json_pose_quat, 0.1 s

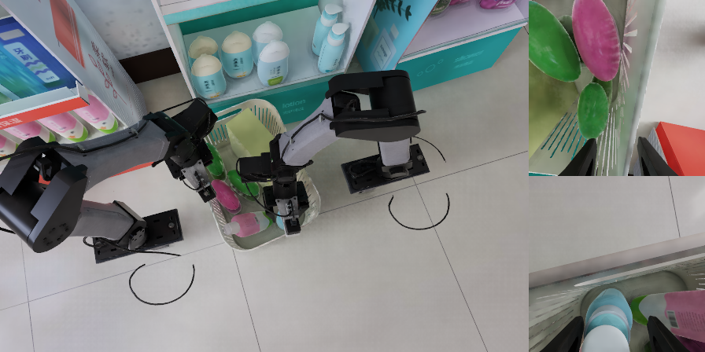R -44 -46 -38, -53 7 -84, 10 99 2, 60. L 133 143 17, 2 -6 -100, -24 97 -6, 39. Camera -153 43 854, 25 -7 -97, -27 -96 0
{"right": {"position": [-0.044, -0.046, -0.038], "rotation": [0.279, -0.047, -0.959, -0.022], "gripper": 0.060}, "left": {"position": [0.133, 0.143, 0.017], "rotation": [0.005, -0.123, 0.992, -0.029], "gripper": 0.039}}

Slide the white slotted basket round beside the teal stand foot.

{"right": {"position": [-0.038, -0.056, -0.002], "rotation": [0.257, -0.079, -0.963, 0.021], "gripper": 0.061}}
